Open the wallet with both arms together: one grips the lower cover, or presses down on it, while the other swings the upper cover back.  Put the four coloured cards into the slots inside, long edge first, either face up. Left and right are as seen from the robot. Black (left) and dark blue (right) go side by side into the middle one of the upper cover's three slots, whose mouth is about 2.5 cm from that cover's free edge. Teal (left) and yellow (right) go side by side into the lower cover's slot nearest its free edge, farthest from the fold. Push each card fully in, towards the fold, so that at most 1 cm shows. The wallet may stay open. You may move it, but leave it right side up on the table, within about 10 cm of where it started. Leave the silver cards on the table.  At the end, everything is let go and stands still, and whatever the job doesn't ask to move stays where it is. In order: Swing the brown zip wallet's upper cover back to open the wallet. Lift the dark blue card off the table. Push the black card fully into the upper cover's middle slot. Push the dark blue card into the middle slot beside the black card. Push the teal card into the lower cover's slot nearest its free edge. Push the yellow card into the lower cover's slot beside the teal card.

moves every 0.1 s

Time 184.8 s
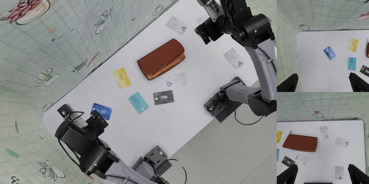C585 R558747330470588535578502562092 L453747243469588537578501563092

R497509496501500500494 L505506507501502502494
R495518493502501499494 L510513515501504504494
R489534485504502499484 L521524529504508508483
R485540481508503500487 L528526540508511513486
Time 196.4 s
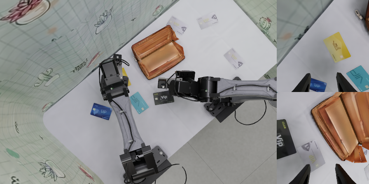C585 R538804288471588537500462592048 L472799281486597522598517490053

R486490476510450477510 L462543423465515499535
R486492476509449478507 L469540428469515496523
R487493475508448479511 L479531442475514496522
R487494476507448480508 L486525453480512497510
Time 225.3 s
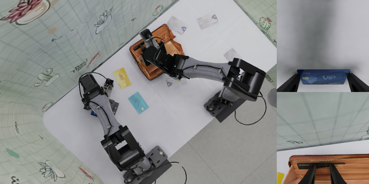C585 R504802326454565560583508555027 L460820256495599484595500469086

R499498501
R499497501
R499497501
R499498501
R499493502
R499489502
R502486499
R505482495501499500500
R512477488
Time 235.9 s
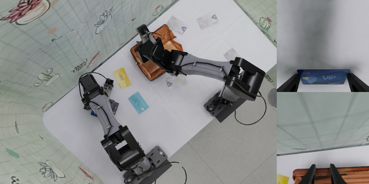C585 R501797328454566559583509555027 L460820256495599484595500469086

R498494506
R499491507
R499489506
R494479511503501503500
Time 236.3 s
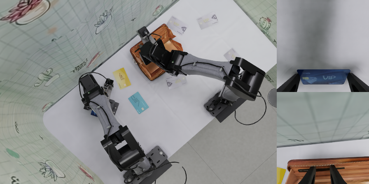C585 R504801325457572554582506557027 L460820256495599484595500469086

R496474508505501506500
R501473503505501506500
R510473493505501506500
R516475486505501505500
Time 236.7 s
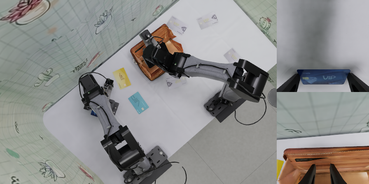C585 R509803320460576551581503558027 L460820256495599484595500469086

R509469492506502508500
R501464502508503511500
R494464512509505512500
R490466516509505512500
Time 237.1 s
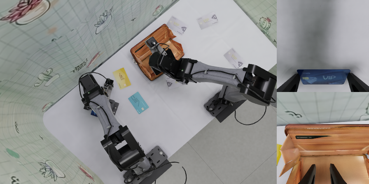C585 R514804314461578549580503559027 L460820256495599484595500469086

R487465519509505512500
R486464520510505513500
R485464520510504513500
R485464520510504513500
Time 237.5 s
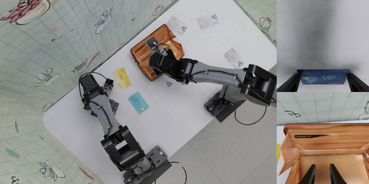C585 R515803314461578550581503559027 L460820256495599484595500469086

R484466519509504512500
R484471516508503511500
R484476513506502510500
R486480510505501508500
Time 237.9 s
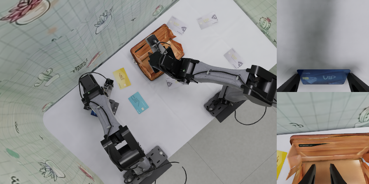C585 R512798317458572555582505557027 L460820256495599484595500469086

R490486507503500506500
R494492504502500504500
R498497502
hold
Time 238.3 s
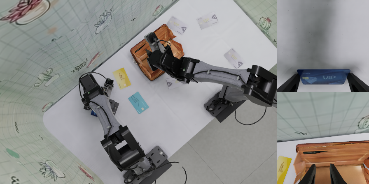C585 R510794319455569557582508556027 L460820256495599484595500469086

hold
R501502499
R501502499
R501502499
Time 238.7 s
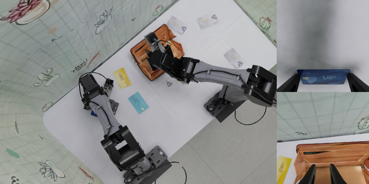C585 R510794319455569557582507557027 L460820256495599484595500469086

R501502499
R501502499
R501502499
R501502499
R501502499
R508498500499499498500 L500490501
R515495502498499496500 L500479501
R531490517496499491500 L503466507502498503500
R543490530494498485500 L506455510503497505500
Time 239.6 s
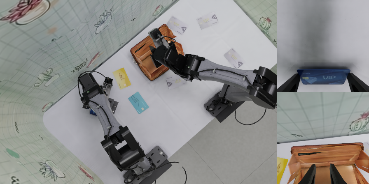C585 R516791324458569558584505555027 L459817258494599485595501469086

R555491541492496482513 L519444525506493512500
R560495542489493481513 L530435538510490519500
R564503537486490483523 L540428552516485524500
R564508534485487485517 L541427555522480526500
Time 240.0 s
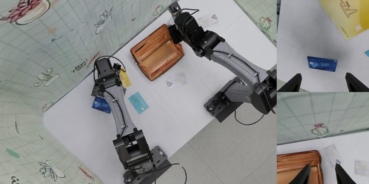C585 R538785344471577557587496549051 L469804273478597494594520473080

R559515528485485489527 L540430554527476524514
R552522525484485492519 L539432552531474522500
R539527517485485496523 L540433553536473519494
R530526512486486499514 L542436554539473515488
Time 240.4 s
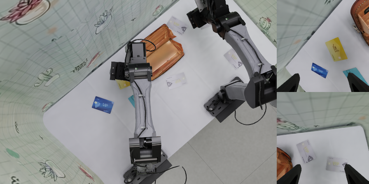C585 R560787357476584549585494552083 L484786294458589517590543498083

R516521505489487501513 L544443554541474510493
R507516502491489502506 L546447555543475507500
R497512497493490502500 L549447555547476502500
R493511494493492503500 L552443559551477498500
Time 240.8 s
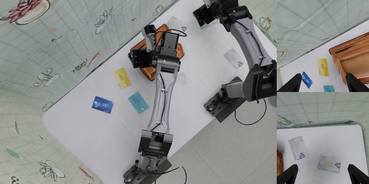C585 R565789360473585545581495558092 L502776311448577537585544528080

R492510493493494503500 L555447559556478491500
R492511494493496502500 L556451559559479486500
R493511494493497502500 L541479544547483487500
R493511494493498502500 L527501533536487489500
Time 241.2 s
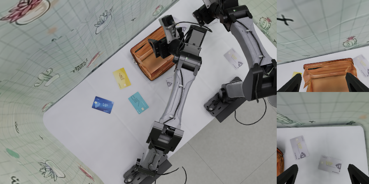C585 R564790359472586543580496560092 L519772326447561559582521553080

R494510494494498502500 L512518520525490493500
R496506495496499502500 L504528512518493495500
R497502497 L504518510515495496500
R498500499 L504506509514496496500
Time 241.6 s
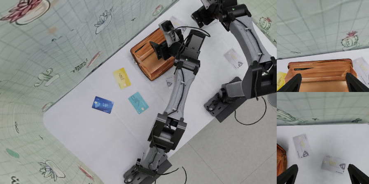C585 R563792358470587539579500561092 L520786327445558560580516558080

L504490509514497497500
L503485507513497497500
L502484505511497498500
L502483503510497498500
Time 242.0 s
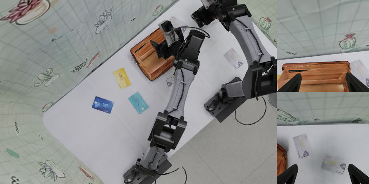C585 R563792358469587538579501562092 L520787329446556562580511559080

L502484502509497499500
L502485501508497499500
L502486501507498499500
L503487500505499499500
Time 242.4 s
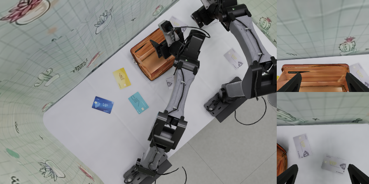C585 R563792358469587538579501562092 L520786330444554563578508562080

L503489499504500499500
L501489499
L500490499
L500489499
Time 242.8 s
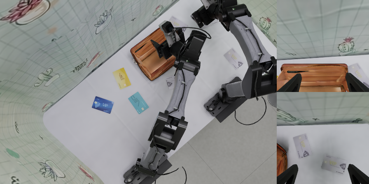C585 R563792358469587538579501562092 L521786330444552564578507562080

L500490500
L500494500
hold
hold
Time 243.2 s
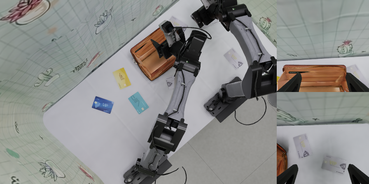C585 R563792358469587538579501561092 L521783330445552565578505562080

hold
L492499494493502502500
L484497489488503504500
L468494475476506507500
L454492464467508509500
L440498452457512509500
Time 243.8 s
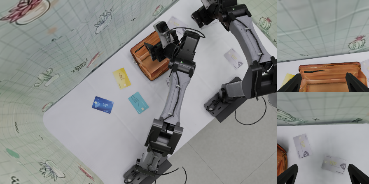C585 R563792358469587538579501561092 L511781323443559557579521557080

L437505443451515508500
L440518436448519503500
L445527432447522499500
L451536428448524493505
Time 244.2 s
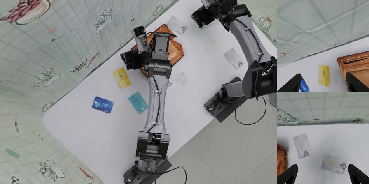C585 R563792358469587538579501561092 L489781308445576535583544534081

L455543424449525488505
L460548423453526483505
L464549424457526478500
L471552428464526475500
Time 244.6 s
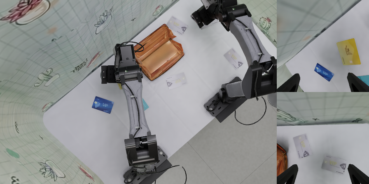C585 R563792358469587538579501561092 L470793287459591509591541501086

L476553432469526472500
L485552441476524472505
L491549451481521473505
L499544466487517477500
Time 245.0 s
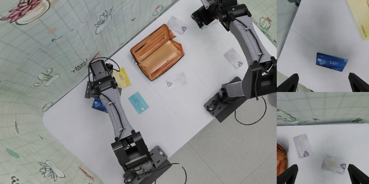C585 R563792358469587538579501561092 L460805269477597493596521479090

L503542477490514480500
L507540486492510484500
L510537490494507487500
L511529492495505489500
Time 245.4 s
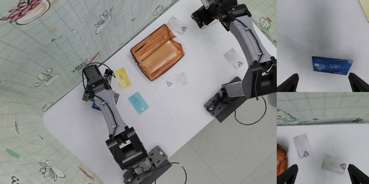C585 R563792358469587538579501561092 L458813266484598491595513470090

L511522493496503490500
L510518493496501491500
L510518491495501491500
L511518490494500490500
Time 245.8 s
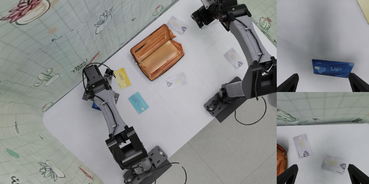C585 R563792358469587538579501561092 L458814267484598492594513469090

L511517489494500490500
L510514489494500492500
L508508491496500494500
L506503493497500496500
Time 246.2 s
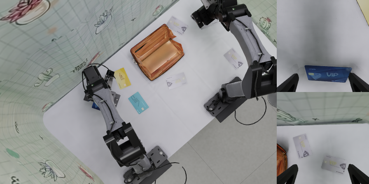C585 R563792358470587538579501561092 L460817266490599489595506468090

L504501494497500497500
L503501495497500499500
L501500496
hold
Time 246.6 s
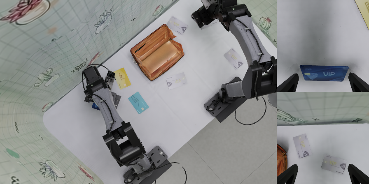C585 R563792358470587538579501561092 L461818264492599487595503468090

hold
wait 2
L500502500499500500500
L500505499
L500509499498500499500
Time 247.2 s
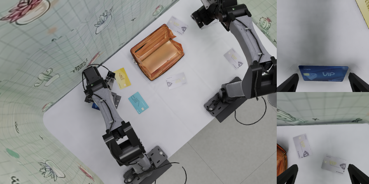C585 R563792358470587539579501561092 L461818264493599486595503468090

L500510499
L499508500
L499505501
L499505501
L499505501
L499505501
L499505501
L499504501
L499504501
L499504501
L499504501
L499504501
L499504501
L499504501
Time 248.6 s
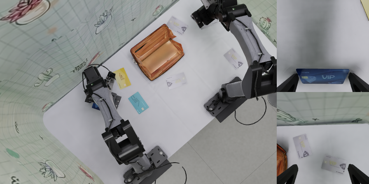C585 R563792358470587539579501561092 L462820263493599485595501468090

L499502501500500499489
L499501501500500499489
L498500502500500500493
L498500502500500500494
L498500502500500500494
L498500502500500500504
L498500502
L498500502
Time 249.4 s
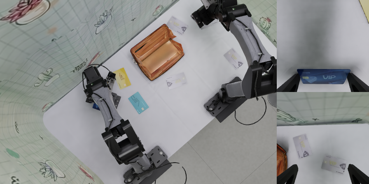C585 R563792358470587539579501561092 L462820263494599484595501468086

L498500502
L498500502
L498501502
L498500502
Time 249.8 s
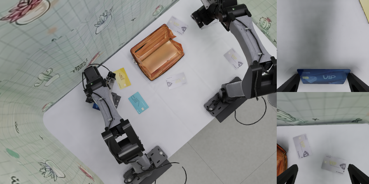C585 R563792358470587539579501561092 L462820263494598484595500468086

L498501502
L498501502
L498501502
L498490501
L498480501
L502469506503499503500
L507459510503498505500
L520450525507494513500
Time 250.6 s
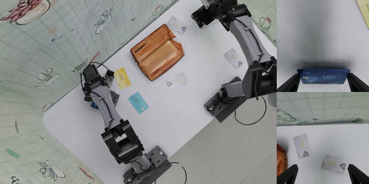C585 R563792358470587539579501561092 L461816266493599485595502469086

L530442539512489521500
L541435552519484526500
L542431557526480527500
L539430557531475525500
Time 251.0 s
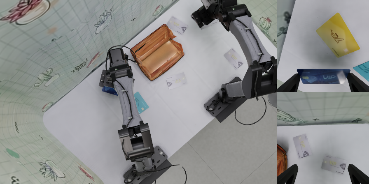C585 R563792358470587539579501561092 L476804283473596498594525477086

L538430555535473523500
L540430554540472519500
L542432554543473515500
L544434553545473510500
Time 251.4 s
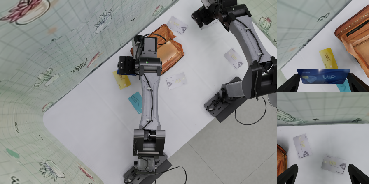C585 R563792358470587539579501561092 L491789301456587521590544506086

L545435556548474507500
L548438557550475502500
L550438557553476498500
L550441553555477492500
